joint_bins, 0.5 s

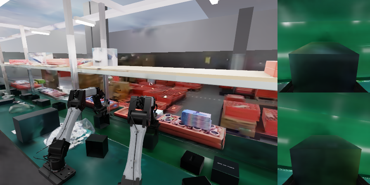R joints 19 126 112 -62 3 12, 462 -81 105, 24 2 -97, 11 -99 0, 75. L joints 22 138 131 -71 7 25, 486 410 105, 24 -2 -97, -7 -100 1, 75. Camera -316 -467 593, 83 51 -24, 53 -85 0

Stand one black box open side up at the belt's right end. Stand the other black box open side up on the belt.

100 114 130 113 121 101 195 107 106 87 142 140 102 195
